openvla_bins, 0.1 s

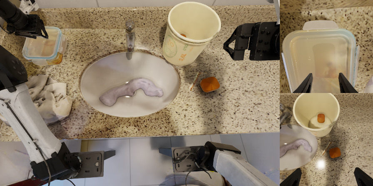R 254 -114 331, -4 -25 97, 100 -4 3, 91. L -413 -236 577, -1 14 99, 100 2 0, 48. Camera 564, 2 -35 -94

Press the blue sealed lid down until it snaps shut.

128 128 128 128 128 128 245 128 129 131 129 127 128 125
